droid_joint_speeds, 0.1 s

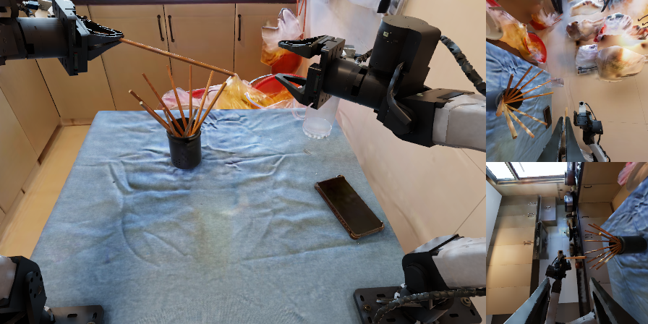R joints 23 61 39 20 -26 90, 310 -97 307, 65 76 -4, -4 -2 -100, 56. L joints 3 74 62 -8 54 -61, 367 191 323, 59 -78 -20, -6 -29 96, 5. Camera -195 26 544, 73 -9 -68, -8 -100 4

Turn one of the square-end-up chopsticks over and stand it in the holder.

[0.01, 0.00, -0.01, 0.01, 0.01, 0.00, 0.40, -0.11, 0.38, 0.85, -1.00, -0.30, 0.87, 1.00]
